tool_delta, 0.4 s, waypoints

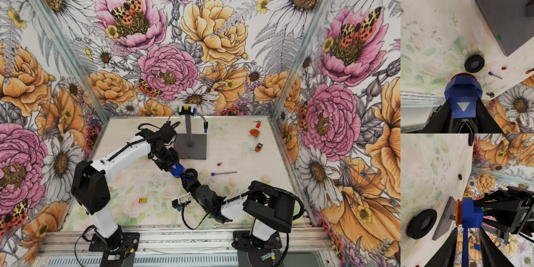R -74 763 374, -61 19 77, -29 -96 1, 37. L -123 750 421, 33 95 -1, 72 -24 65, 38. Camera 887, 0 77 64, 100 0 0

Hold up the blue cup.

R500499499500500500463 L500500500500500500462
